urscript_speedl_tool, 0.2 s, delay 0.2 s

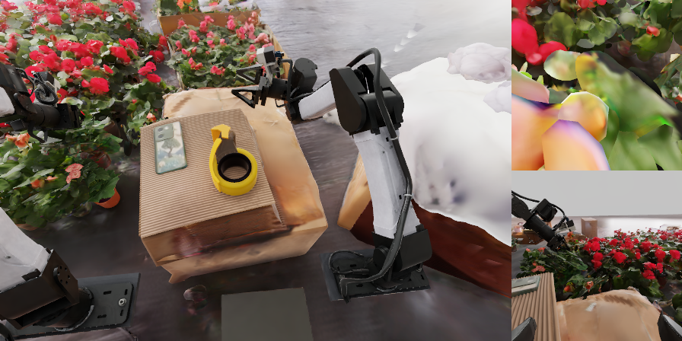R -29 408 605, -99 -9 11, 11 1 99, 91. L -526 506 524, -9 73 68, 99 -3 16, 63. Camera 790, 4 82 58, 100 -5 0

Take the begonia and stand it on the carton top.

speedl(in_tool([0.000, 0.000, 0.000, 0.00, 0.00, 0.00]), a=5) # right
rq_move(0) # right
speedl(in_tool([0.210, 0.032, -0.110, -0.09, 0.42, 0.26]), a=5) # left
rq_move(93) # left
